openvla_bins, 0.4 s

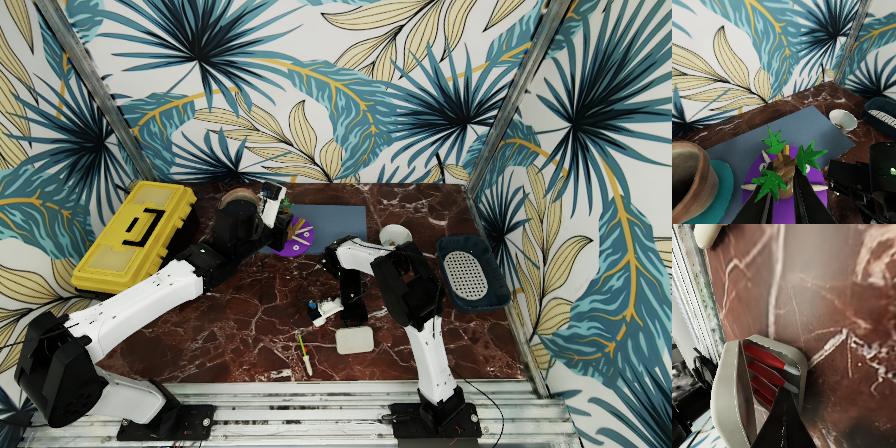R 47 291 878, 7 95 30, -10 -29 95, 0. L -121 -19 791, 45 -40 80, 87 40 -29, 15. Camera 882, 2 -62 -78

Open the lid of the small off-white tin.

129 131 126 123 129 129 0 128 128 128 128 128 128 0
